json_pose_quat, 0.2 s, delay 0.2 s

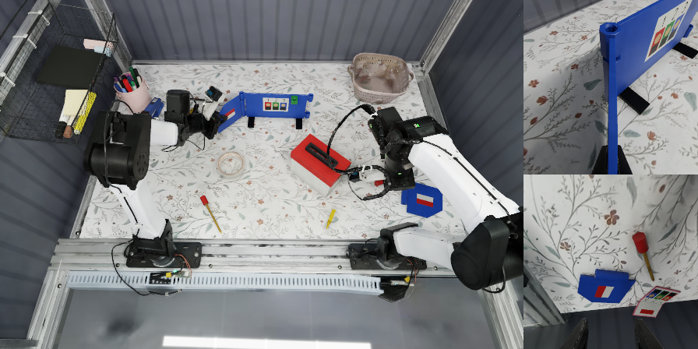R 172 -318 125, 11 -32 -94, 99 0 11, 35. L 428 165 67, 59 -62 -51, -73 -69 -1, 4. Camera -196 23 840, 47 2 -88, 1 -100 -1
{"right": {"position": [0.172, -0.318, 0.125], "rotation": [0.155, 0.704, 0.689, -0.077], "gripper": 0.035}, "left": {"position": [0.428, 0.165, 0.067], "rotation": [0.194, 0.798, -0.346, 0.454], "gripper": 0.004}}

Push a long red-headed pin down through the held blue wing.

{"right": {"position": [0.217, -0.306, 0.064], "rotation": [0.162, 0.534, 0.823, -0.101], "gripper": 0.036}, "left": {"position": [0.428, 0.165, 0.068], "gripper": 0.000}}
